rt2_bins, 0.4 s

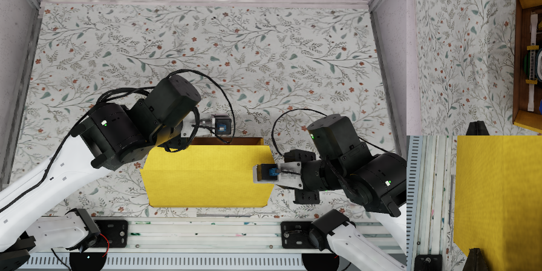R 109 -143 213, 5 57 -82, 100 0 6, 0. L 239 39 264, 49 -34 -80, -85 1 -53, 0. Camera -6 11 867, 31 -1 -95, 1 -100 1

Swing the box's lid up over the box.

0 137 128 125 125 131 127 255 128 128 128 128 128 128 255
